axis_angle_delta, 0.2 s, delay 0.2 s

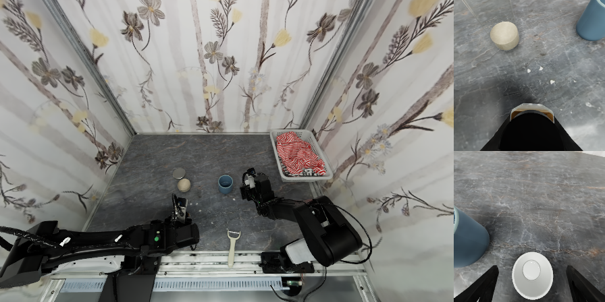R 333 -183 44, 73 25 -64, 34 -94 2, 82. L 153 120 83, 65 -5 -76, -14 -99 -5, 43. Camera -58 -59 804, 63 -1 -77, -1 -100 1

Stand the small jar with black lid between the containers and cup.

right position: -0.4 0.2 -0.7; rotation: 0.26 0.83 0.49 2.0; gripper: 8.6
left position: 0.1 -0.8 3.8; rotation: -0.99 -0.13 0.01 2.6; gripper: 0.0
